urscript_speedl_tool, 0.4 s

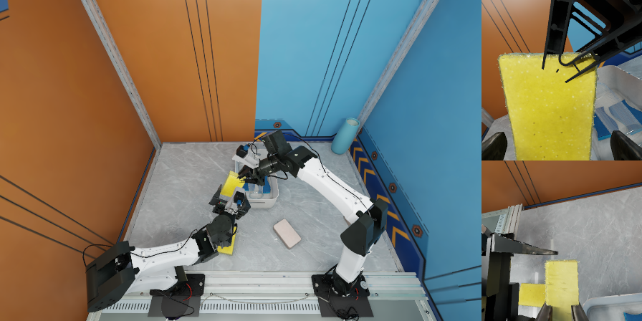R -12 595 409, -84 54 -3, 7 17 98, 14. L -40 648 383, 13 1 99, 92 38 -13, 92. Camera 881, -1 77 64, 100 1 0

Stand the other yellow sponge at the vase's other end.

speedl(in_tool([-0.046, 0.025, -0.046, -0.03, -0.27, -0.12]), a=5) # right
rq_move(223) # right
speedl(in_tool([0.007, -0.007, -0.103, -0.23, 0.06, 0.50]), a=5) # left
rq_move(6) # left
